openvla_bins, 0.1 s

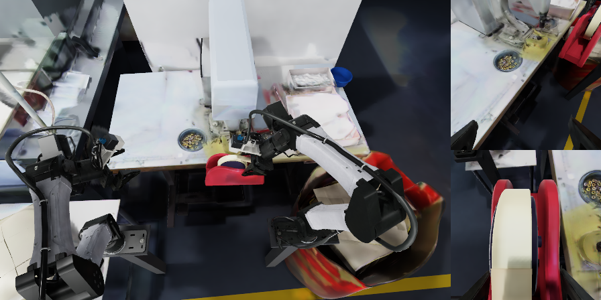R 61 45 814, -63 44 64, 0 -83 56, 65. L -290 35 766, 66 -17 74, 63 67 -41, 89. Camera 878, 0 -52 -85

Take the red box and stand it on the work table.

128 128 128 128 128 128 65 145 128 127 133 146 142 251
